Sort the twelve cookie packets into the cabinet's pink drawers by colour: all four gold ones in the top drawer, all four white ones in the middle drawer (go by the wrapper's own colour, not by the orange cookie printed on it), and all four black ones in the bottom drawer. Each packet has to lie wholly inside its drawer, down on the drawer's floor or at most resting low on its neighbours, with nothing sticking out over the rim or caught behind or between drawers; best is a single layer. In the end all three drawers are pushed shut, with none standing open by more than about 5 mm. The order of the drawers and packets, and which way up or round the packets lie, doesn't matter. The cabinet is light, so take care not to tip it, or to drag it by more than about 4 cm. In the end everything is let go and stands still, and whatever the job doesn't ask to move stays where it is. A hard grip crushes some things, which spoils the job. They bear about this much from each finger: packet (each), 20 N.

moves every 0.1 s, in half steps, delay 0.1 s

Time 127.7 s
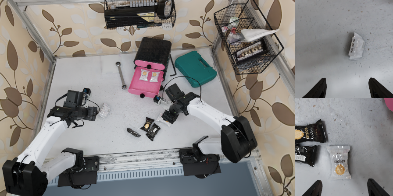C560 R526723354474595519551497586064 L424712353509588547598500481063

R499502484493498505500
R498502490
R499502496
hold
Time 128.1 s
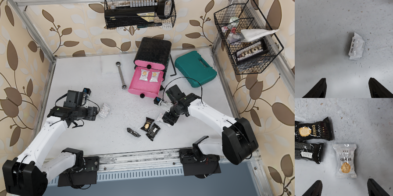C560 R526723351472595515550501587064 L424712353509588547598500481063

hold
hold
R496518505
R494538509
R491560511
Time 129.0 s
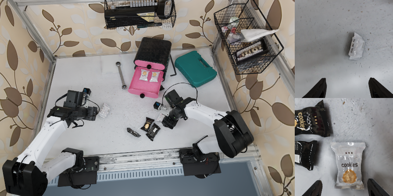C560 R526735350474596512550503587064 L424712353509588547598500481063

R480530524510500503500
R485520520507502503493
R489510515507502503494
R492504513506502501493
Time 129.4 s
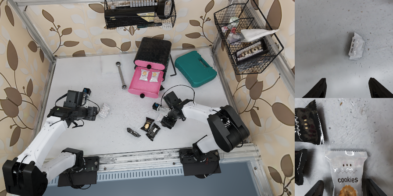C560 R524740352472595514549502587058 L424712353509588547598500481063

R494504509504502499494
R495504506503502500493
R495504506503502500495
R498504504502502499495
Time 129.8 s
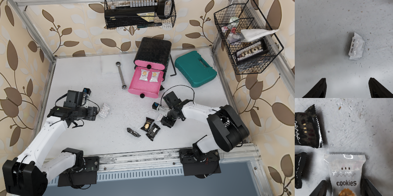C560 R524740353471595515549501587049 L424712353509588547598500481063

R500504503
R501504502500500497495
hold
R501500502500500500494
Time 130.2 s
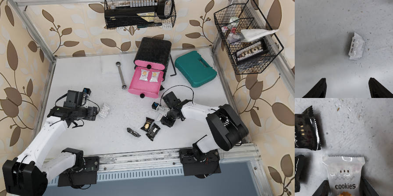C560 R523740353472595516550500587043 L424712353509588547598500481063

hold
R500498500500500500494
R502498499500500500495
R500498500500500500495
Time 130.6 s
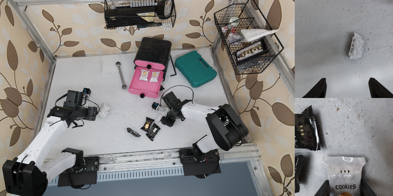C560 R523740353472595516550500587040 L424712353509588547598500481063

R500498500500500500495
R500498500500500500507
hold
R500488500
R500478500
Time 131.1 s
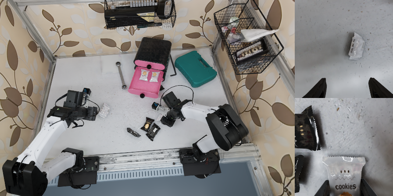C560 R523740353472595516550500587040 L424712353509588547598500481063

R500460500
R500442503
R498424504
R500416500
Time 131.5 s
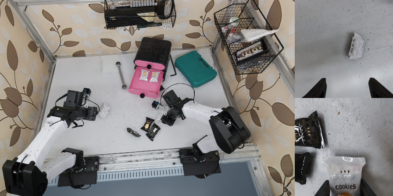C560 R523735354472595516550500587040 L424712353509588547598500481063

R504428495
R506442491
R508468487495500496500
R506484488
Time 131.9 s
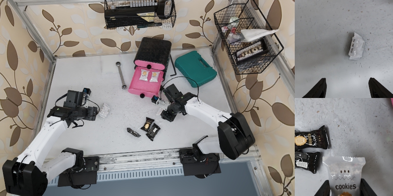C560 R523725355471594517550499587040 L424712353509588547598500481063

R504490492
R500490497
R498488501
R497488502
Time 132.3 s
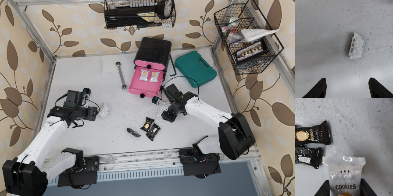C560 R524725353473595515550500587040 L424712353509588547598500481063

R497488502
R495490503
R498494501
hold
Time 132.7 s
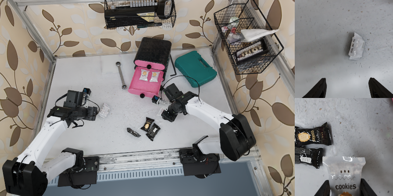C560 R523723353472595516550500587040 L424712353509588547598500481063

hold
hold
R492488513500510500500
R483474524500518500500
R467448547500536500500
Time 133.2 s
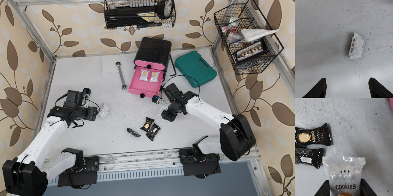C560 R523723353473595516551500586040 L424712353509588547598500481063

R460438562497550500500
R454426577496568498500
R453420582493578497500
R453426587492586496500
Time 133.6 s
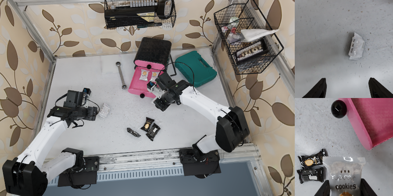C560 R514708365474593525569499572040 L424712353509588547598500481063

R458436586491590494500
R462464585490592492500
R462486585489592491500
R462526588489592491500
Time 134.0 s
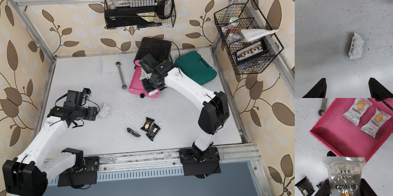C560 R502694382484593533592502539040 L424712353509588547598500481063

R460554592489592491500
R465582583490584490500
R469594578493578490500
R487600548495558489500
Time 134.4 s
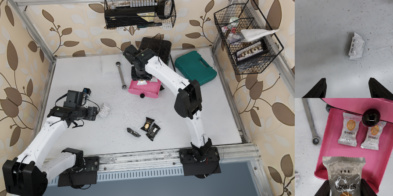C560 R492697396496594534600503503040 L424712353509588547598500481063

R499600530496540491500
R511590509499524491500
R510582508500514493500
R507574510503508493500
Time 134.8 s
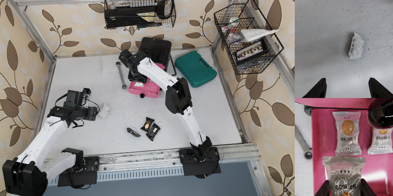C560 R490712401507595529598499479040 L424712353509588547598500481063

R500556514505504497500
R500538514506502498500
R502526513506502498500
R504518509505502497514
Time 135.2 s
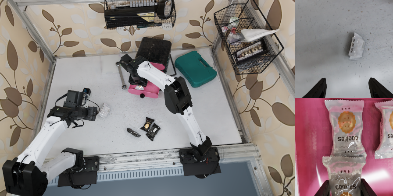C560 R490719401508595529597499478040 L424712353509588547598500481063

R506512508504502495511
R507512507504502495506
R509512506504502495500
R508512504
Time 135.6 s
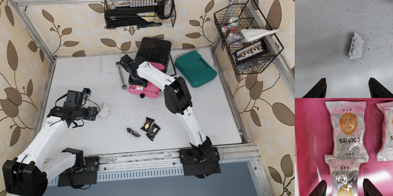C560 R489720402507595530597500477051 L424712353509588547598500481063

R506510501
R504504502
hold
hold
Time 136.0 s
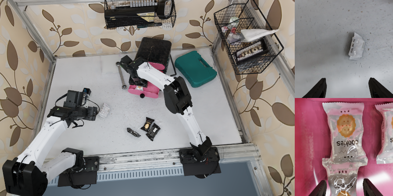C560 R490721403509594532597498477051 L424712353509588547598500481063

hold
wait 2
R500478500 L509510509500504500500
R500456500 L517520517500508500500
R502428499 L531536534500518500500
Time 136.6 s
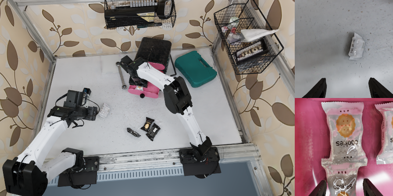C560 R490720403509594532597499477051 L424712353509588547598500481063

R505416497 L543550543503524500500
R541436481497496495500 L548554547504528499500
R571462469496492491500 L549548549506530498500
R620486452498486490500 L541532545508526497500
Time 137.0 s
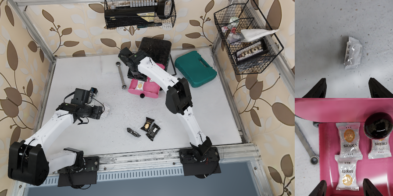C560 R490708403507594535597501477051 L429721359512589543596500473063

R641472460508482497500 L535522536508522497500
R650462473518478505500 L526508523508516497500
R641460484524474510500 L518502512506512498500
R631480484524470510505 L512500506504508499500
